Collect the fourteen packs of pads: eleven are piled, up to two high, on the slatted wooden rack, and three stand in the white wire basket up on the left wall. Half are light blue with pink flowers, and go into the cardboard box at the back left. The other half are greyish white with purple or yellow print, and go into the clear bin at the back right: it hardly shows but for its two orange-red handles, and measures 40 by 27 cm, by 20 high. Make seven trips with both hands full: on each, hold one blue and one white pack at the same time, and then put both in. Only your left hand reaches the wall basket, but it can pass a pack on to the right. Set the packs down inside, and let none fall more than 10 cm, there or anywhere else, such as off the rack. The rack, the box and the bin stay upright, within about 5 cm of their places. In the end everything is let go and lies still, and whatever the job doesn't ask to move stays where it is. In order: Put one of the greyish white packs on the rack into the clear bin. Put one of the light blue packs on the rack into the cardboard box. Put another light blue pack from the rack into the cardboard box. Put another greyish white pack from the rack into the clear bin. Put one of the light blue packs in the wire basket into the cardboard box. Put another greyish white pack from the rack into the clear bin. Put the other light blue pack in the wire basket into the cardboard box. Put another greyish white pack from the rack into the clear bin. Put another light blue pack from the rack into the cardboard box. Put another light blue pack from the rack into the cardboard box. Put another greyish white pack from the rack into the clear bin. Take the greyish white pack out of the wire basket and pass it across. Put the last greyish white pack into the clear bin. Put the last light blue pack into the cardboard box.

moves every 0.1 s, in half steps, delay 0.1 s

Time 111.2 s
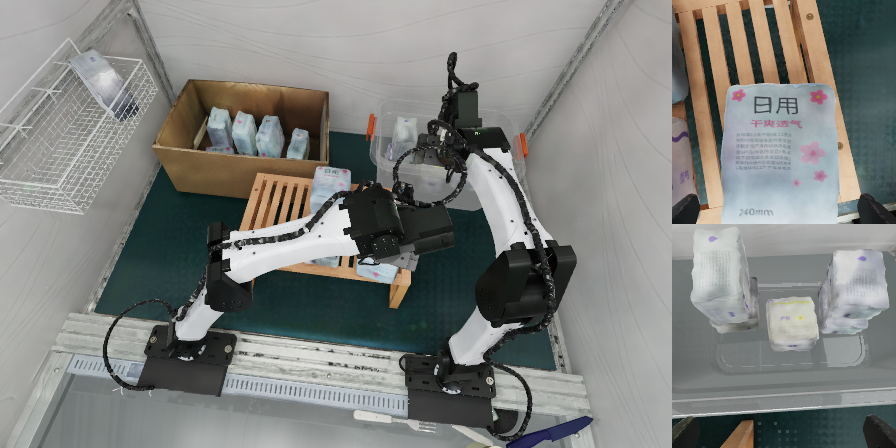C558 R568657398514577562598498480091 L528659339515586549595502469091

R500506502 L500490502
R500504502 L500492502
R500504502 L500492500
R500504502 L500496500
R500504502 L500496500
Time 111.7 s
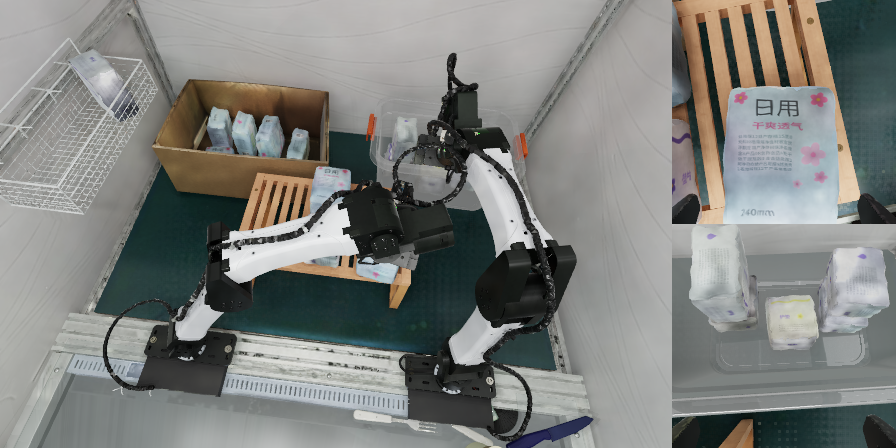C558 R568657397514577562598498480091 L528658339515585550595501469091

R500504502 L500496500
R500504502
R499502504
R501502504
hold
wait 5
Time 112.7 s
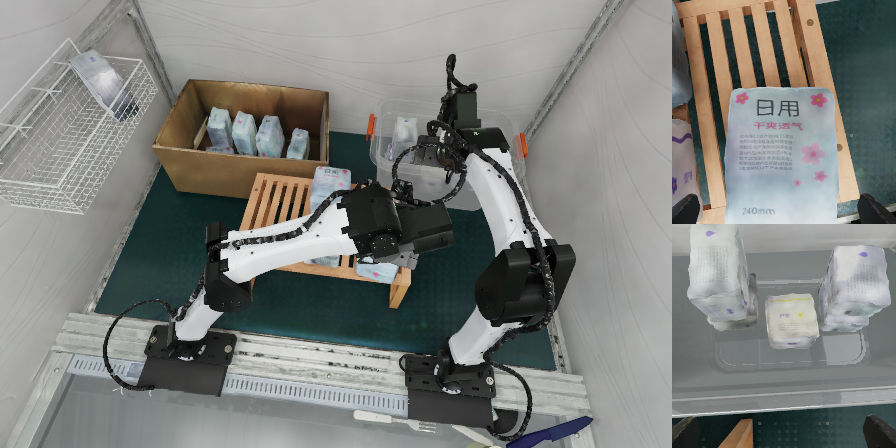C558 R568658398514578561598498480091 L528657339516585550595501469091

R500496502
R500496502
R500496502 L506528511490500503500
R500496500 L511554523481498507500
R500496502 L516582530471498508500
R500496500 L521606536465500513500
R498496502 L523604523470502514500
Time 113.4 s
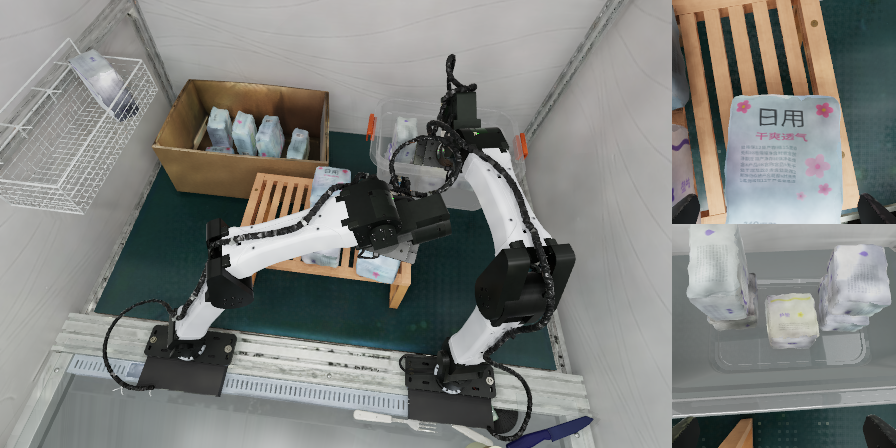C558 R568658398514578561598497480091 L528659343516587546596498471091

L521602509472506516500
L519590504474506514500
R500496500 L512570500479506511500
R500496500 L510558501483504508500
L508548499487502508500
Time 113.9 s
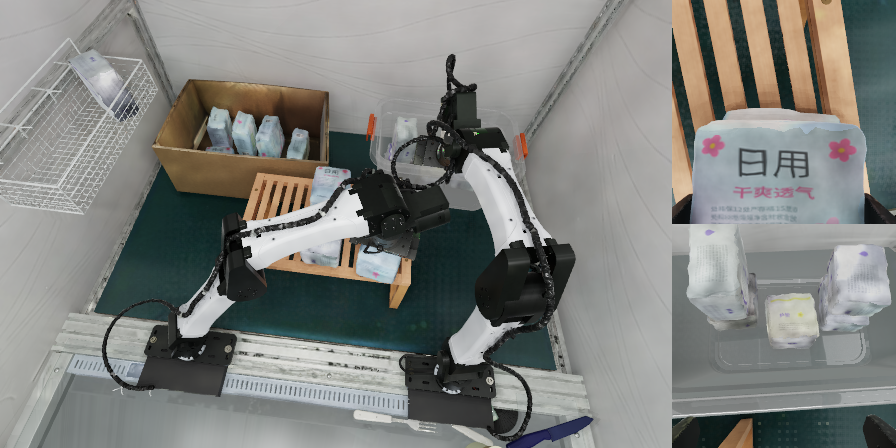C558 R568658398514578561598497480091 L530669346512592536596499471091

L506546497489502508500
L506546497489502510500
L506546497491502509500
L504542499491502509492
L500526500495502505492
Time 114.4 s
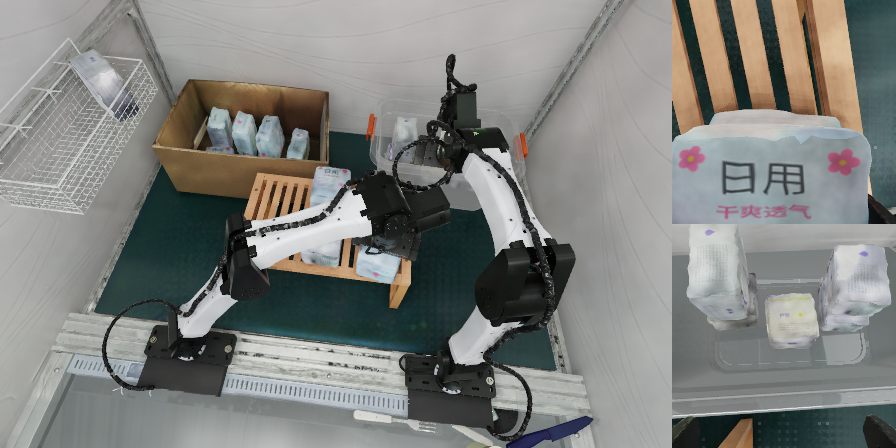C558 R568658398514578561598497480091 L531673346511594533595500470090

L498510500496500503484
L498502498498500500484
L498498498500500500484
L498498498500500500484
L498498498500500500484
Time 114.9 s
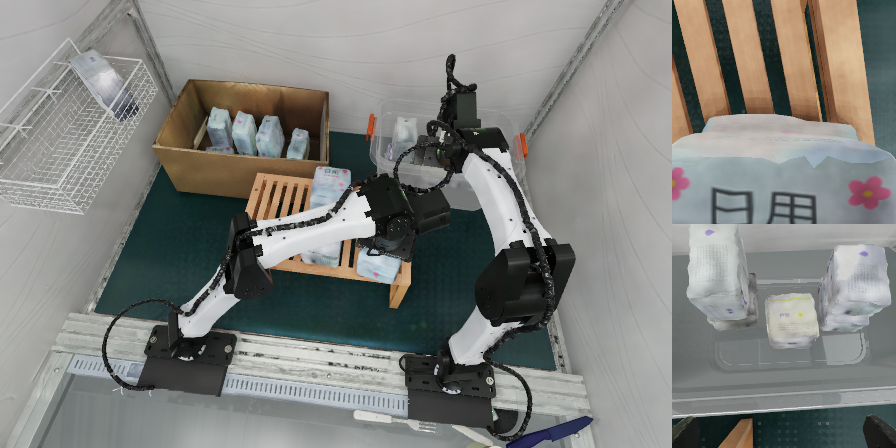C558 R568658398514578561598497480091 L531675346509594531595501470074

L498498498500500500492
L498498498500500500492
L498474498506500497492
L498450498512500496490
L498426502523500489490
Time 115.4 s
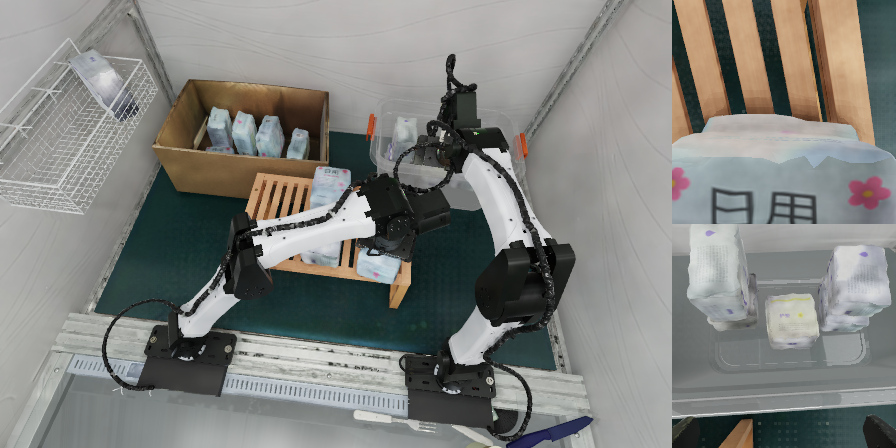C558 R568658398514578561598498480091 L531675346509595531595501470074

L500406512534500481490
L500410518541500478490
L504396528546498470490
L506384542550496463490
L511380551551496459490
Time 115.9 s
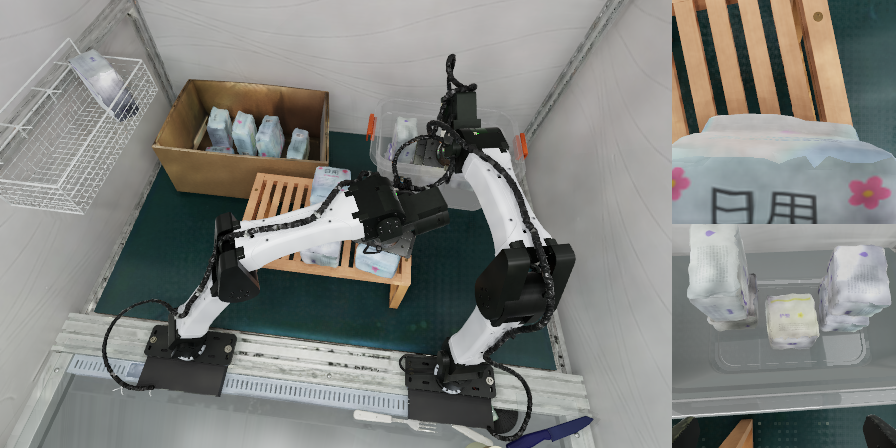C558 R568658398514578561598498480091 L530665347516588544595498468074

L506382562551494461490
L501382568549494461490
L502396560542492468490
L489398568537490475490
L476400574534488483490
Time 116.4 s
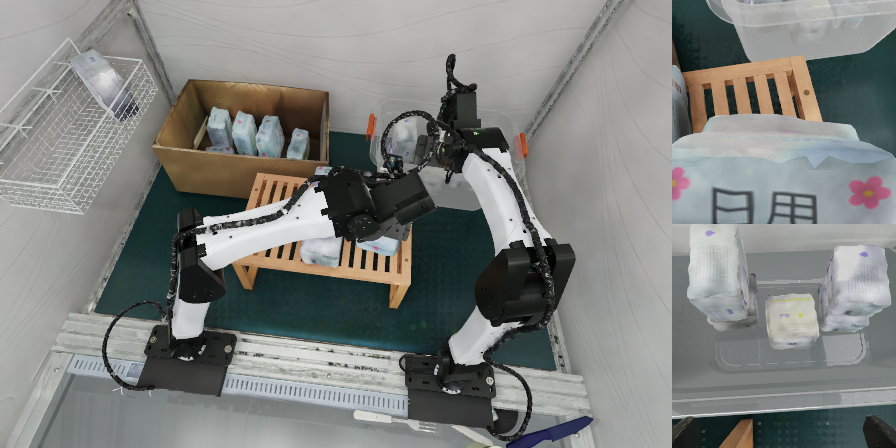C558 R568658398514578561598498480091 L530653355529574561594490467074

L469410571529488488490
L455410573525486493490
L447406572524488495490
L455410554521490493490
R477496481502498500500 L447422554520490497490
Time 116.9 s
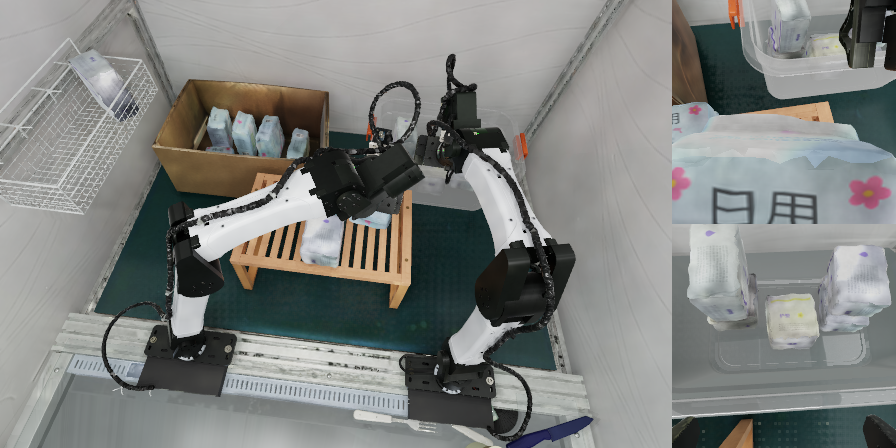C558 R568658398514578561598498480091 L524646367525569568596493472074

R453490464 L439428555518490500490
R441490451 L437430557518490500490
R437498440 L431430560518488498490
R445512435496504499500 L433434555518490496490
R446524429492506497500 L434442551518492496490
